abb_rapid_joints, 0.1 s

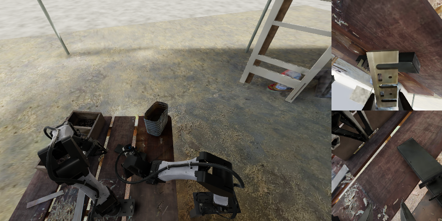R joints 73 106 63 6 14 35, 181 211 119, 45 68 -58, 62 -71 -35, 31. L joints 38 107 77 -83 32 -88, 257 345 113, 6 -60 -80, 76 55 -36, 25. Camera -91 14 849, 66 -3 -75, -3 -100 1
T_ROB_R: MoveAbsJ [73.3,105.9,62.9,5.6,13.9,35.4], vmax, fine, tool0;
T_ROB_R: g_MoveTo 30.9;
T_ROB_L: MoveAbsJ [37.5,106.6,77.1,-82.9,31.6,-87.9], vmax, fine, tool0;
T_ROB_L: g_MoveTo 25.0;

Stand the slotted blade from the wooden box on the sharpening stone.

T_ROB_R: MoveAbsJ [75.0,109.3,69.6,2.3,15.9,50.9], vmax, fine, tool0;
T_ROB_R: g_MoveTo 30.7;
T_ROB_L: MoveAbsJ [39.3,101.4,71.2,-81.9,40.3,-95.7], vmax, fine, tool0;
T_ROB_L: g_MoveTo 14.5;
